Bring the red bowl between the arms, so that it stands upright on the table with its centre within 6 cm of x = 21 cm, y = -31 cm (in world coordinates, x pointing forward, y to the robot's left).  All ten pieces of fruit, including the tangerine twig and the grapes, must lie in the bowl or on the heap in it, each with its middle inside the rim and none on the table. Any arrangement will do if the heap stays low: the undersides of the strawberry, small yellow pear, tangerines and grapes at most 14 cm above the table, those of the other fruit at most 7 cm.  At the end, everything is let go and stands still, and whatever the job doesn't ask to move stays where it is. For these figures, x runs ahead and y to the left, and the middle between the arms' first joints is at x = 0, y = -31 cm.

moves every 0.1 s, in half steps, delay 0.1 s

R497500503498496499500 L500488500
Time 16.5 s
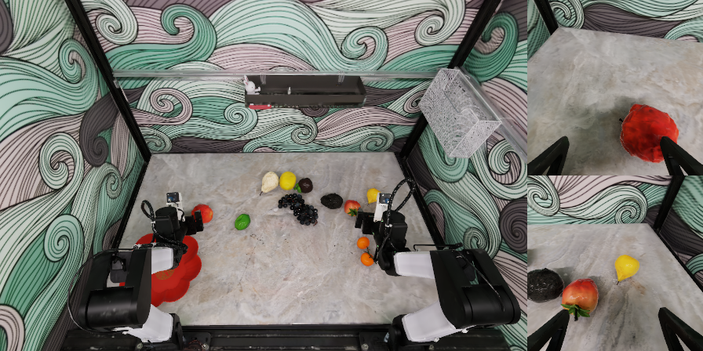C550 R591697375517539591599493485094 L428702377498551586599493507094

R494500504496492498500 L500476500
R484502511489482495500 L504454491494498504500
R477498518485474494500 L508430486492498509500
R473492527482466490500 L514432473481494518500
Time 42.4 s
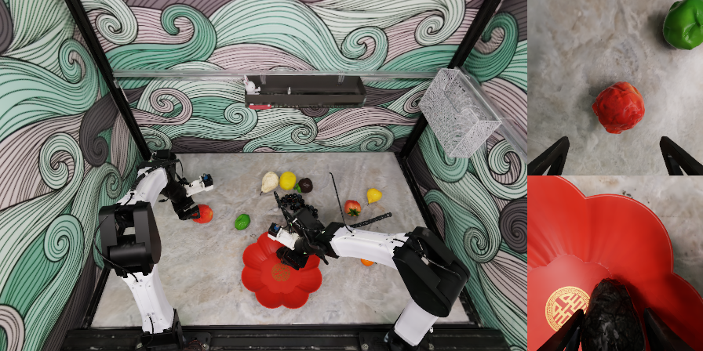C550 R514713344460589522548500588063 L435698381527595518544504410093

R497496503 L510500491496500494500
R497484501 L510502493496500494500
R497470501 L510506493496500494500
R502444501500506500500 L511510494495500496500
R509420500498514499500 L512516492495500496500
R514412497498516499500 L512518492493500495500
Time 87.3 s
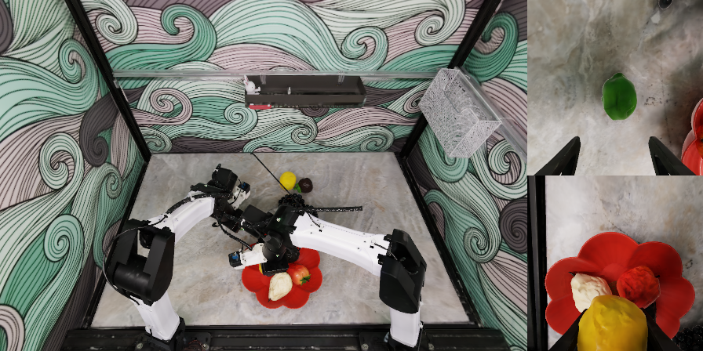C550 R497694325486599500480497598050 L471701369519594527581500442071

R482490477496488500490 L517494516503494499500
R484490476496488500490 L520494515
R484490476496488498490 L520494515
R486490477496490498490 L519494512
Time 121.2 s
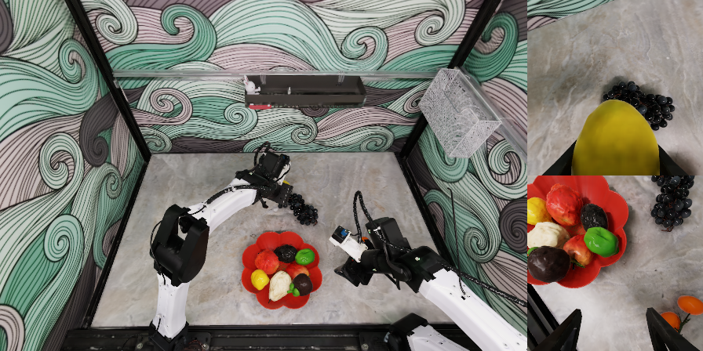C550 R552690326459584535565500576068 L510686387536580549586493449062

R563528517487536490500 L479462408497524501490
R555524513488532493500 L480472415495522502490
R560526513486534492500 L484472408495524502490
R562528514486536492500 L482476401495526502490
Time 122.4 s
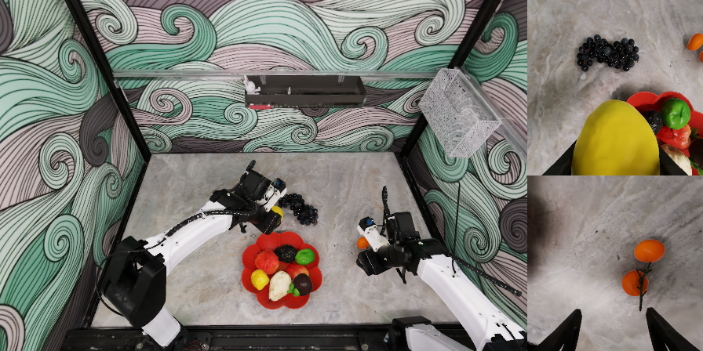C550 R575700333485593534593502537068 L502682358544583534569493428062

R528496517500514496500 L490498448496514500490
R523492517502512496500 L491498450496512500490
R521492516502512496500 L492498453496510500490
R521490516502512496500 L490500452496510500490
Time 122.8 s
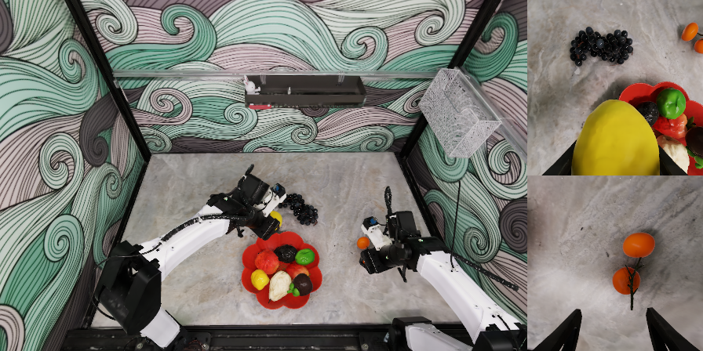C550 R578702333488594532595502531068 L501683355545584532566493426062

R522490519502512496500 L490500452496510500490
R521488518503510497500 L491498457496510498490
R514486517503506497500 L495494463498508499490
R511484516505504498500 L496494465498506499490
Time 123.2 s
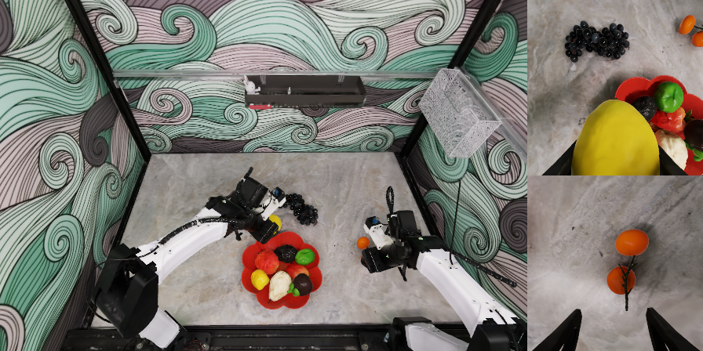C550 R580703334490595531596502527068 L500684352545584530565493424062

R509484515 L497494468
R509484515 L496494470
R509484515 L495494472
R510484513 L495494472
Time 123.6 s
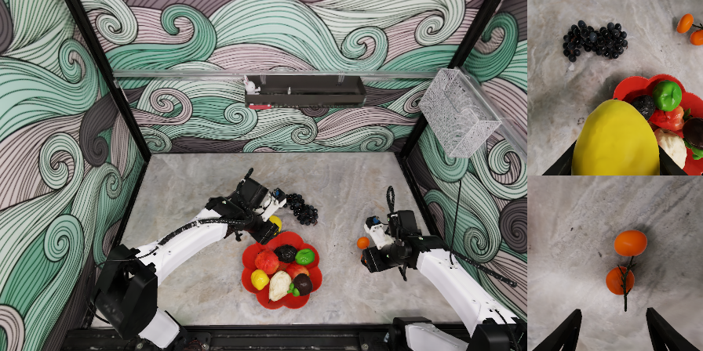C550 R580703334490594531596501527068 L500684352545584530564493423062

R508484512 L495494472
R508484512 L495494472
R508484512 L494494473
R508484512 L494494473
R508484512 L495494476
R506486511 L495496481
R504492506 L495498481
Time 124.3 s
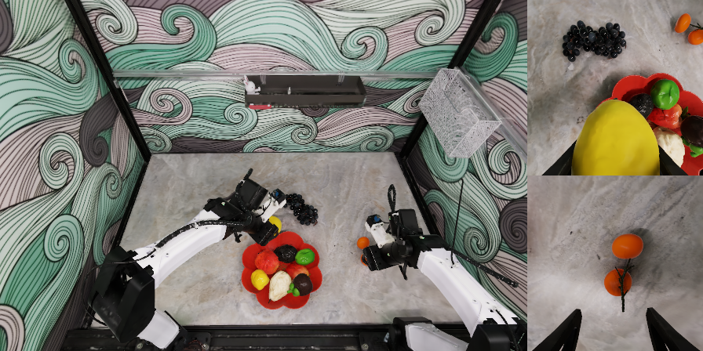C550 R580702335490594533597501526068 L500683351546584530564493423062

L495498481
L495498481
L495498481
L498496484
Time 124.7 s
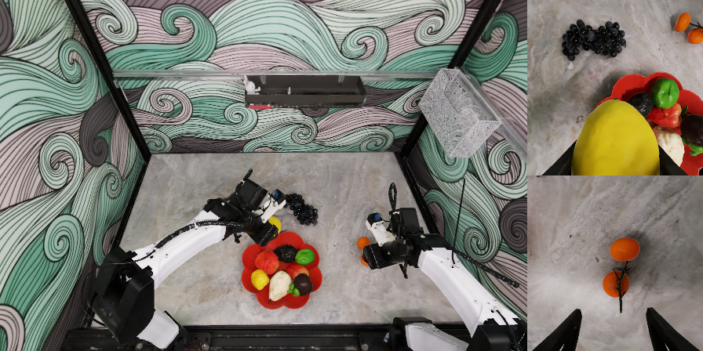C550 R580701336491594534597500526068 L500683350545584530563493423062

L500498489
L500502496
hold
hold
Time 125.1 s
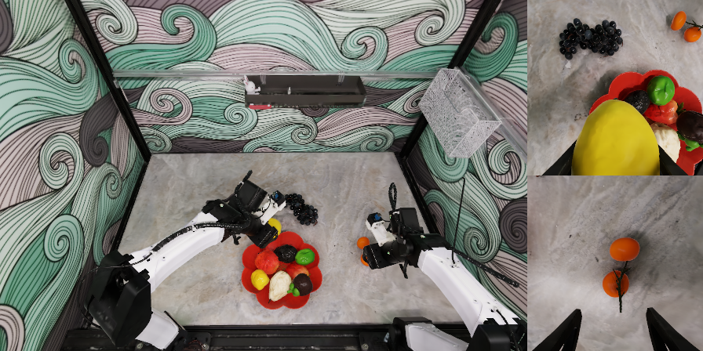C550 R581701336491594533597500526068 L499682348546584529563492422062

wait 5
R501508503 L504510502
R500516504 L505520504
R498538510 L511548509
R495552515 L520562515
R495554511 L524562519
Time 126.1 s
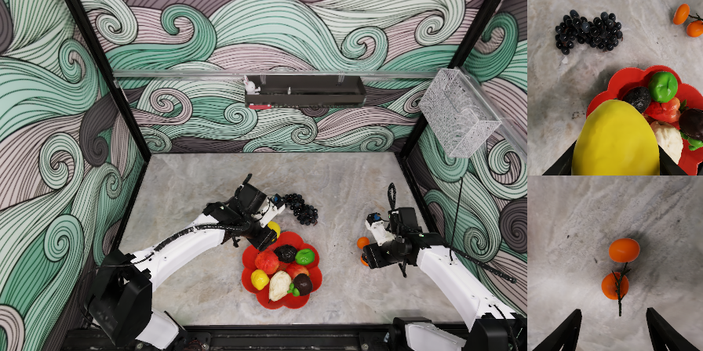C550 R581703337491594533597500525068 L499686348545585527563492422062

R495550511 L525556522
R495538515 L526544525504498495490
R494536513 L524538524504498495490
R494534508 L522536520
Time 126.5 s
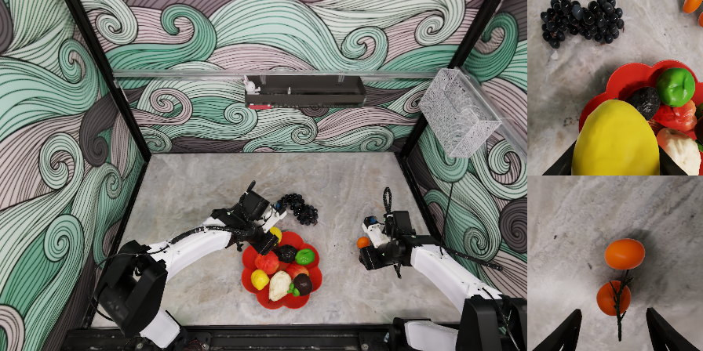C550 R581710338491594532597500525068 L501695349545585526562491422062

R495530507 L518532519
R494526504 L517528516
R493520501 L513520515
R495520498 L512522512
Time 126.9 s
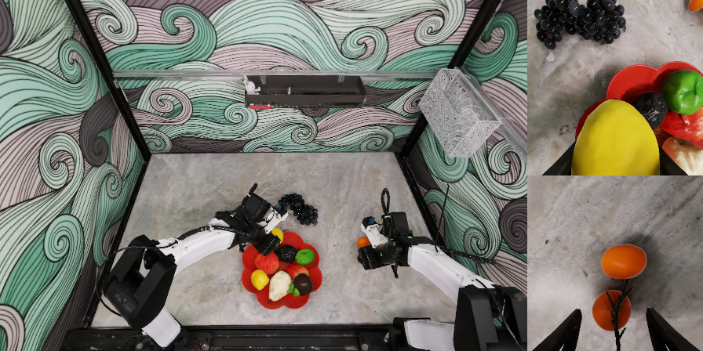C550 R581713340492594533597500524068 L502699350546585527562492422062

R493524497 L512524512
R493528495 L513528510
R494526493 L511528509
R494520493 L509522508
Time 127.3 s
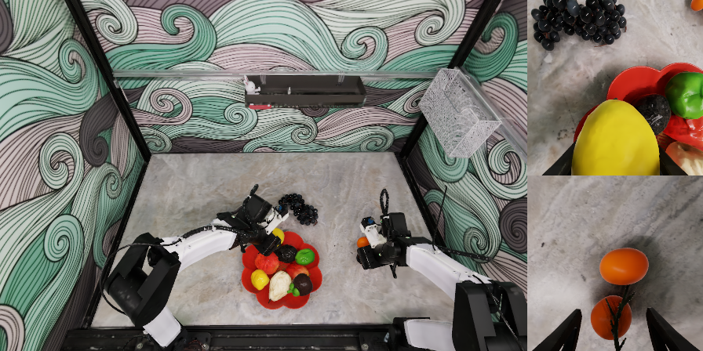C550 R581715341492594533597500524068 L503701351546584527562492422062

R494514493 L509516508
R492514492 L509514510
R493514490 L508514508
R494514489 L506514507
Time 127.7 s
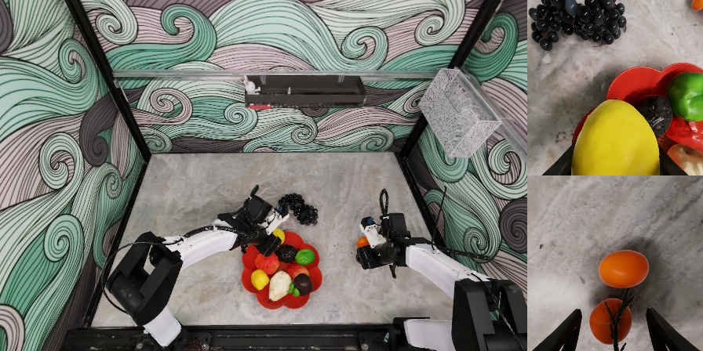C550 R581715341492594534597500524068 L503701351546584528561492422062

R494514489 L506514507
R494514489 L506514507
R494514489 L506514507
R494514489 L506514507
R494514489 L506514507
R496512489 L505512504
R498506495 L503506503
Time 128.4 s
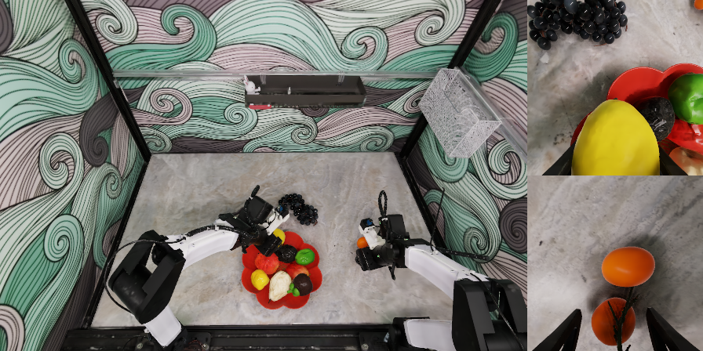C550 R580716340491594533597500525068 L504703351546584527562491422062

L500500504
hold
hold
hold
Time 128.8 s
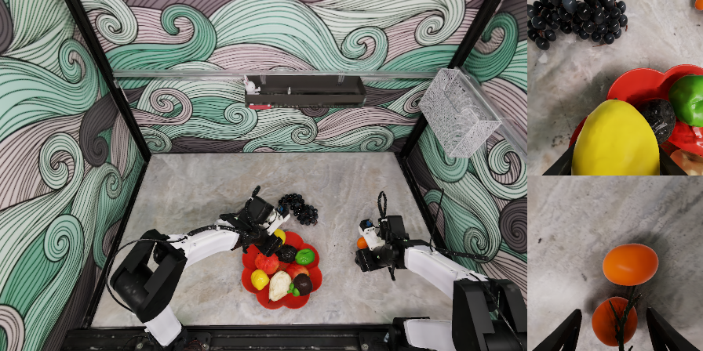C550 R580717340491594533597500525068 L504703351546584527562491422062

R500502500500500500460 L499500502502500501514
R500502500500500500460 L499500502502500501513
R500502500500500500460 L499500502502500501511
R500500500500500500461
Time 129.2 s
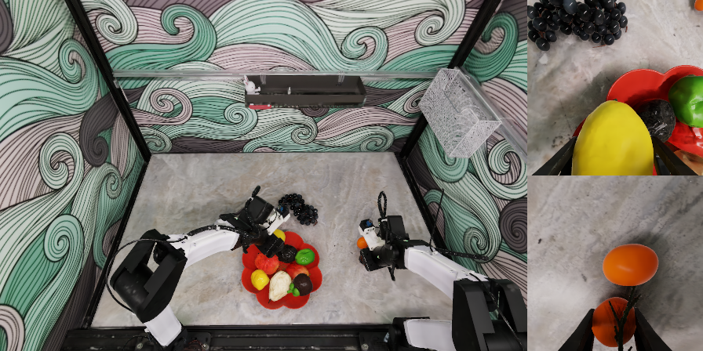C550 R580717340491594533597500525039 L504703351547584528562491422073

R500500500500500500461
R500500500498500499462
L497490501
L497480501
R500486500 L500456504498492499500
R500474500 L505434509496484498500
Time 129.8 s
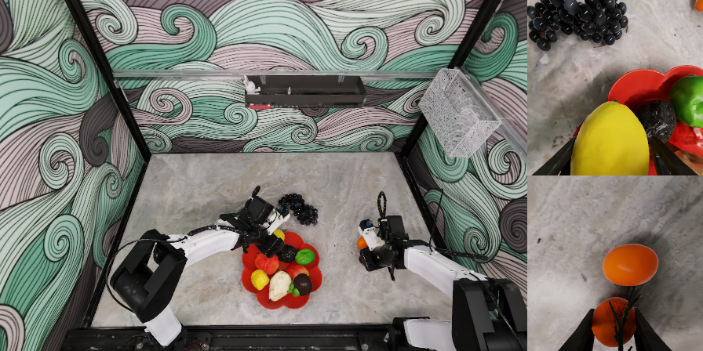C550 R580717340492594533597500525039 L504703351546584527562491422073

R496450498500490500490 L515420522495472496500
R494426499502482501490 L520420529496464494500
R481414498504468500490 L520434533494456493500
R469418491500456500490 L517452536489452495500
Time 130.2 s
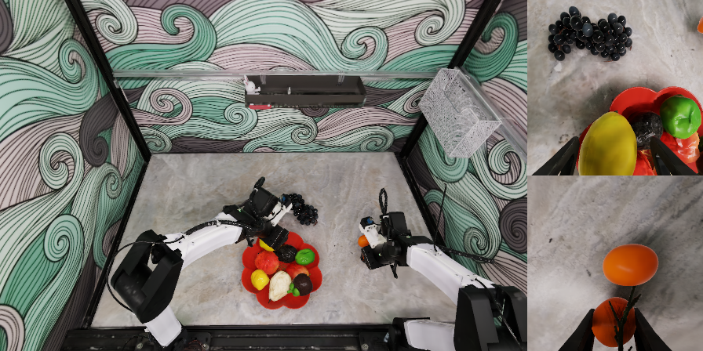C550 R580711340491594533596499528039 L507694355545584531571488430073

R457434479496446500490 L517468540486450496500
R447442472495442502490 L517480545486450498500
R439448469495440502490 L518486543486450498500
R437446470499440502490 L520484544486450496500
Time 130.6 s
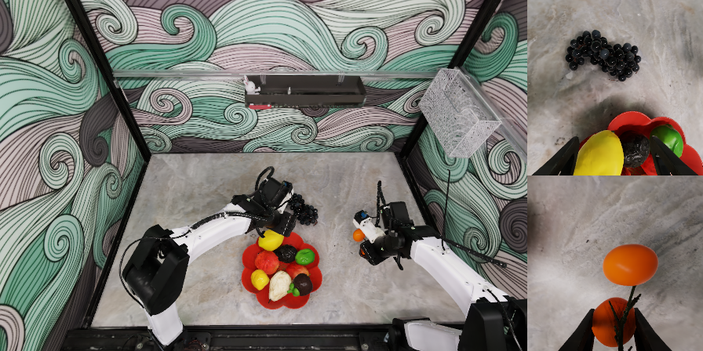C550 R574702339485594530587499548039 L512689361540584537584482448073

R433448473499442502490 L521486546487448494500
R431450472501442503490 L521488546487448494500
R431452472501444503490 L519494546488448497500
R431456472498444504490 L517500545488448497500
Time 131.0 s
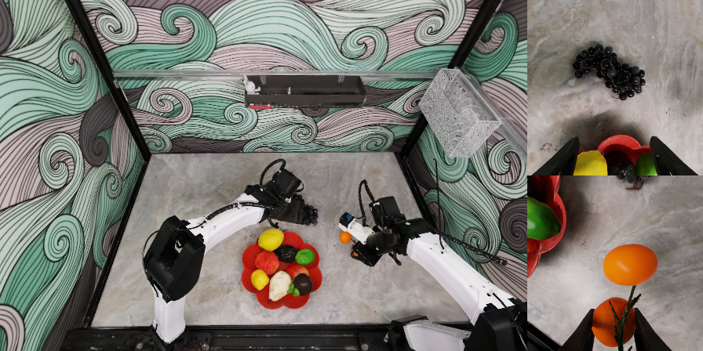C550 R564695336478594524570498571039 L517688369535584541592477470073

R431460472498444504490 L516506544487448499500
R431464472498444504490 L514510543487448499500
R430466469497444503490 L513516541487448499500
R430466471497444503490 L512520538487448499500
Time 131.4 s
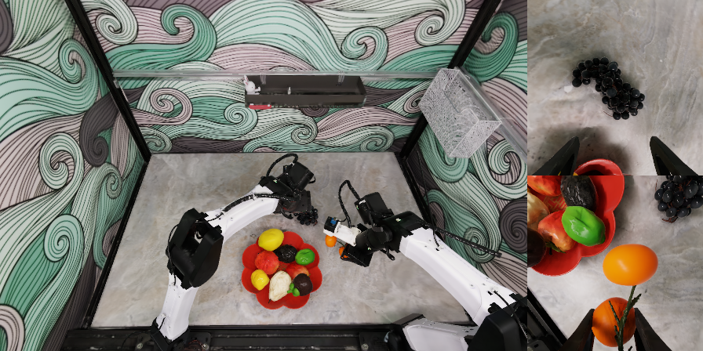C550 R553690333472594518549498587039 L523689377528586544596472493073

R433466473498448504490 L508524532487450499500
R441470474498452504490 L503524528489456500500
R454474475497460503490 L498522519488462501500
R462476481497466503490 L495518515490468502500
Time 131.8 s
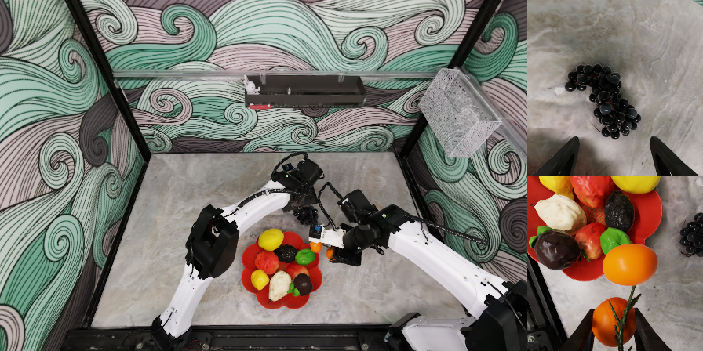C550 R543687330469595510526498597039 L527693383521587544594469516073

R468478484497470503490 L494514513492472503500
R472480483498474504490 L492514508494476504500
R475482482498478505490 L491512505496480505500
R479482484498480505490 L491512505496482505500
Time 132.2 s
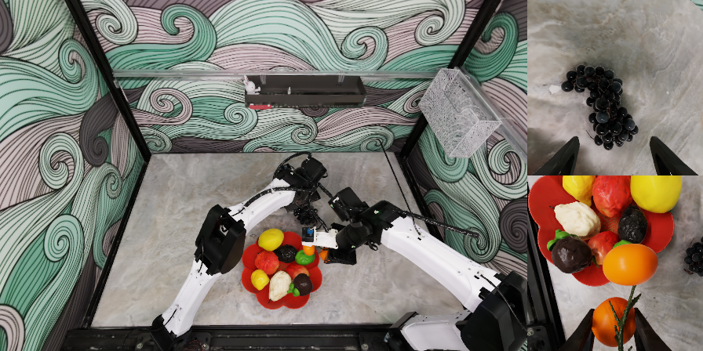C550 R539685329468595506514498599039 L528696385518588544590468528073

R481482488496484505490 L491508505498486505500
R481482489497482503490 L493506506498488505500
R479482489497482503490 L493508506497488507500
R481484488498484505490 L493506506497488507500
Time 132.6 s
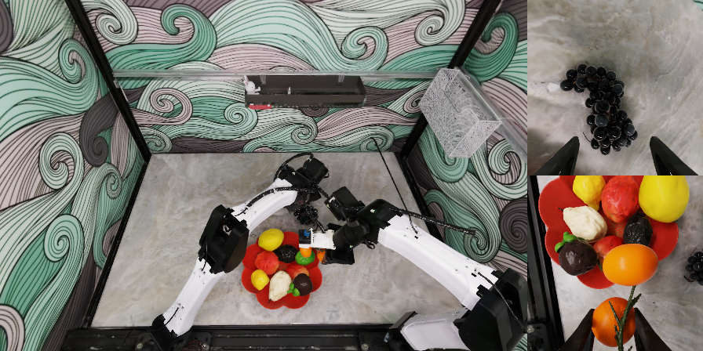C550 R536685328468595504507499600039 L529697387516588544588468534073

R488486488498488505490 L491506500497492507500
R493488490498492505490 L485506495497494507500
R493488490496492505490 L485504495497496507500
R493488490496494505490 L486504496499496508500
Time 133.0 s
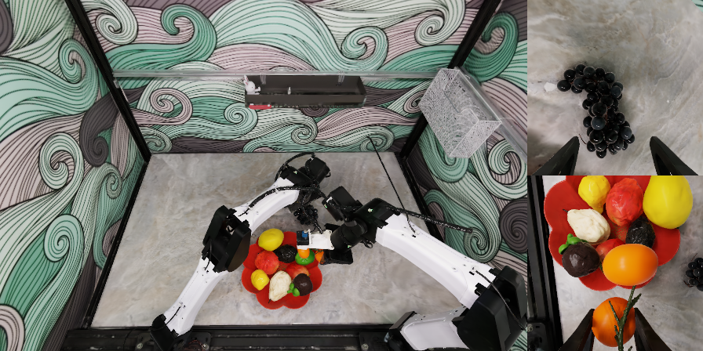C550 R535684328468595503504499600039 L530697387515589544587467537073

R495488491497494503490 L486504496499498508500
R494488493498494504490 L486502496499498508500
R494488493498494504490 L486502496499498508500
R494488493498494504490 L486502496499498508500
R494488493498494504490 L486502496499498508500
R494486493498494504490 L486502496499498508500
R494488493498494504490 L490502498499498506500
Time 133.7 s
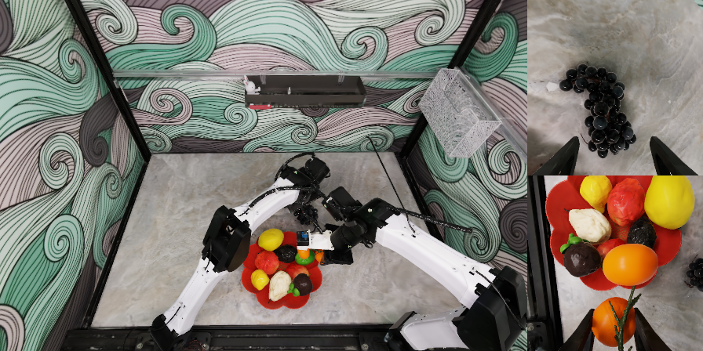C550 R535684328468595502503499600039 L529698387513589543587469537073

R496492494 L494500499
R498494495
R497496497
R497494497
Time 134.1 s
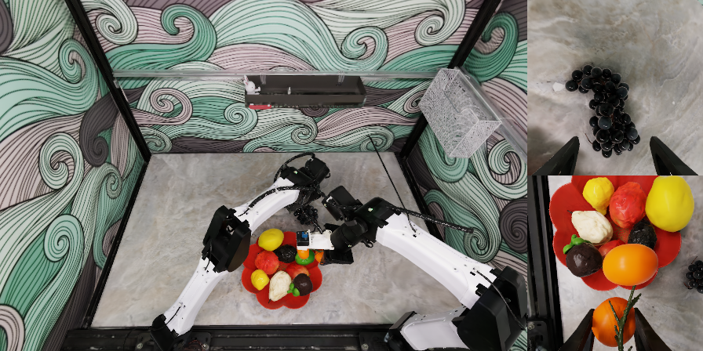C550 R535683327467595501502499600039 L528698387511589543588471538073

R497496497
R497494497
R497494497
R497496497
R497494497
R497494497
R497494497
R497496497
R496494498
R496496498
R498496499
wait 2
L501504503502498501518
L500508504505496504518
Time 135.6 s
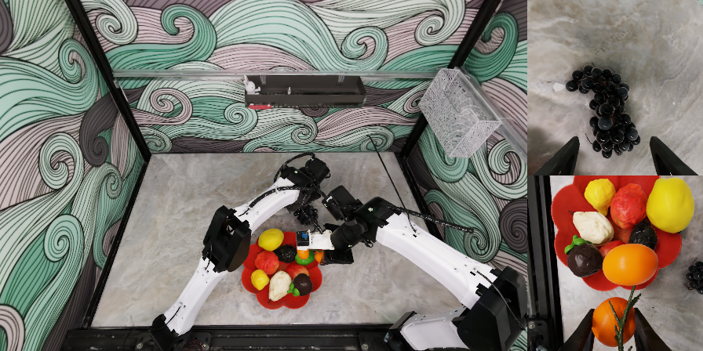C550 R535683327467594501501499600039 L528698387511589543588471538077

L500520509514490508510
L501530513520484513500
R499508497 L500540520528480517500
R497520497 L497552523531476520500
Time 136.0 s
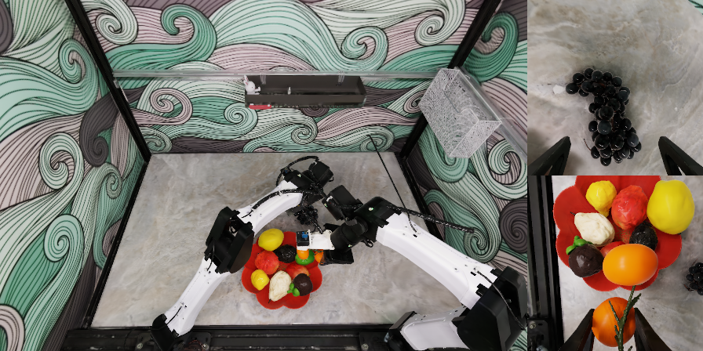C550 R535683327466594501501500600039 L528699388505587549587472540091

R493546490 L491560526529476519500
R490566487 L487558529526478516500
R490564487 L486542527519482511500
R491552496 L486528522515488506500
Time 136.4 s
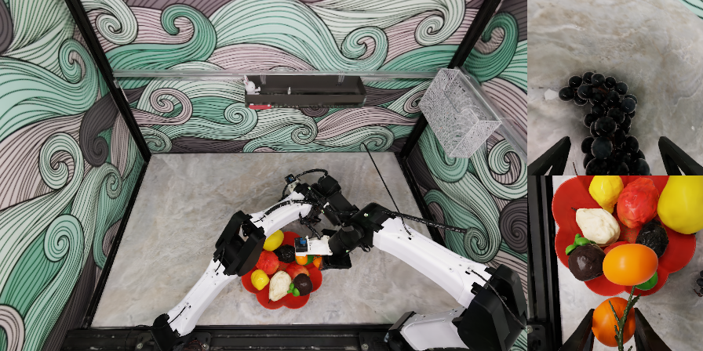C550 R534689325467595499499501600039 L529709390493581559586475545091

R488542501503506503490 L490516518510492502500
R491542500501506503490 L494510515506496501500
R494538499502506501490 L493514510
R494536499502506501490 L492518508
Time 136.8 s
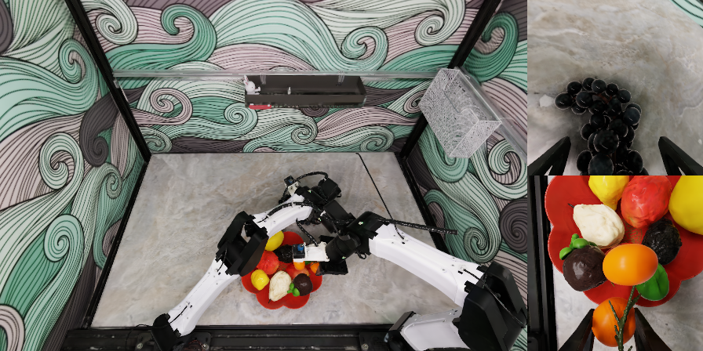C550 R533694324466594499499500600039 L529711392490578562585474546091

R496534498 L492518508
R499532497 L492516508
R499532497500506500490 L493512506
R499532497 L494510504
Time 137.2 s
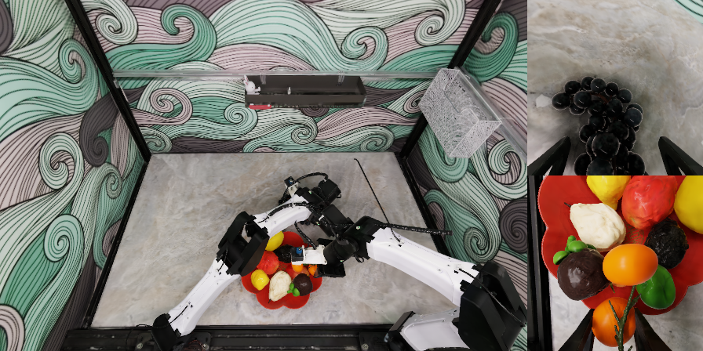C550 R532698323465594500499500600039 L529712392490578562585474546091

R499528497 L493508506
R501522498 L493508506
R503516499 L493506506
R503516497499506497490 L493506506
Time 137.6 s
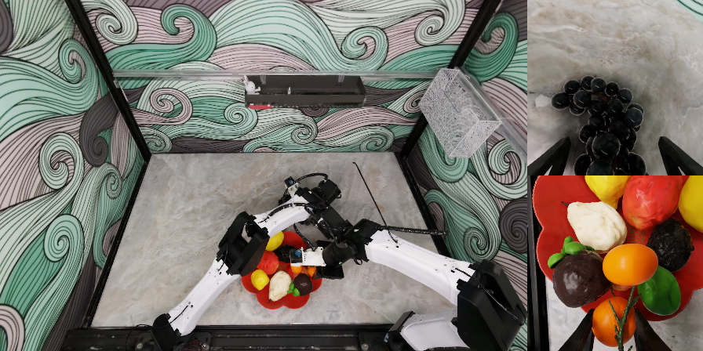C550 R531700323465594500499499600039 L529712392490578562585474546091

R506516496497506497490 L493506506
R506516496497504497490 L493506506
R506516496497504497490 L493506506
R506514496497504497490 L494508504
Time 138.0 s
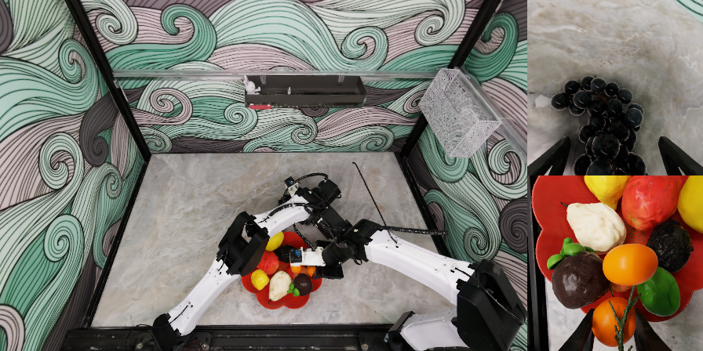C550 R531700323465594500499499600039 L529712392490578562585474546091

R506514496 L495508502
R506512496 L494508499
R506512496 L494508499
R506514496 L494508499
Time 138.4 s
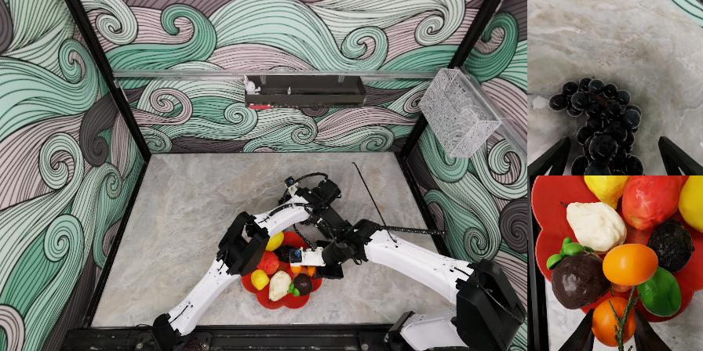C550 R531700323465594500499499600039 L529712392490577563585473546091

R506514496 L494508499
R506512496 L494508499
R506514496 L494506499
R506514496 L494506499
R506514496 L494506499
R506514496 L494506499
R506512496 L494506499
R506512496 L496504500
R505510498
R503508499
